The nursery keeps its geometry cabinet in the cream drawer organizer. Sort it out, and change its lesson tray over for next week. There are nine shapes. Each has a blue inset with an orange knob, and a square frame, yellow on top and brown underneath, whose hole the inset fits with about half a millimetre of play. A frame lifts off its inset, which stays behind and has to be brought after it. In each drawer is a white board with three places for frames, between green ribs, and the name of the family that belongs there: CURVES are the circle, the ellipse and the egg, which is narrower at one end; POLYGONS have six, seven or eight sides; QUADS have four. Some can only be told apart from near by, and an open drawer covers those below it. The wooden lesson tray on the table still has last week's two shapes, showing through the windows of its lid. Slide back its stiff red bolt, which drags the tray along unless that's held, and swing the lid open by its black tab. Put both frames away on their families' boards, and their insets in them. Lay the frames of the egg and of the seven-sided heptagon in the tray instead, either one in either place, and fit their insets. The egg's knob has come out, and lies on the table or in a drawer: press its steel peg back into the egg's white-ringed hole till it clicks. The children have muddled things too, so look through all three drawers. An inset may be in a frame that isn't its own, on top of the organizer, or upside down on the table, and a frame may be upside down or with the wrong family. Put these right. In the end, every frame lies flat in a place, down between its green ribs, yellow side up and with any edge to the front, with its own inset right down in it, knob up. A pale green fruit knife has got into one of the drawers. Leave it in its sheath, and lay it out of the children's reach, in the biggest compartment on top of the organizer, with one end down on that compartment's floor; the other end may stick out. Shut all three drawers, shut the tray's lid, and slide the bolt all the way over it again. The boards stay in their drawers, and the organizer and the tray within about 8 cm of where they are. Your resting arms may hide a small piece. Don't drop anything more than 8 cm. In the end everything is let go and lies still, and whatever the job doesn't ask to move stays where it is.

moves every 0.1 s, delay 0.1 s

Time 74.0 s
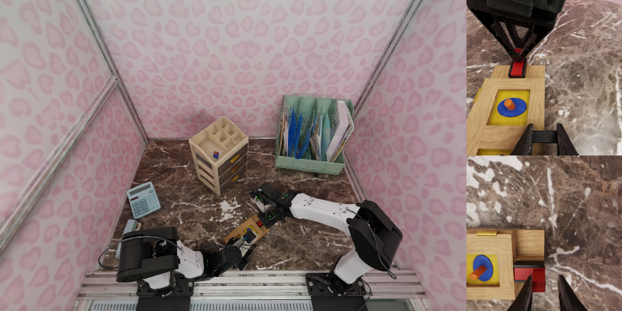C550 R531710339486597520579499561030 L517712314569551552560500420026

R500475503501500503500
R502482504501499504500
R502488511504498507500 L500497501496499497500
R501491520507497510500 L501493502493499495500
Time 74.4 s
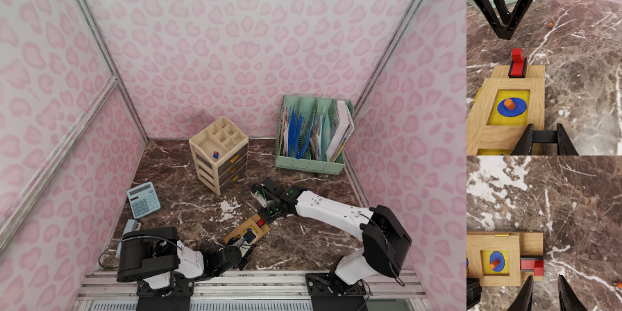C550 R531701341482595525579499561030 L517712314569551552560500420026

R499498531511495513508 L500488502488500491500
R496503538513494516508 L500484503484500488500
R492503531511494514500 L500487501487500490500
R488503535513493515509 L500487499486501489500
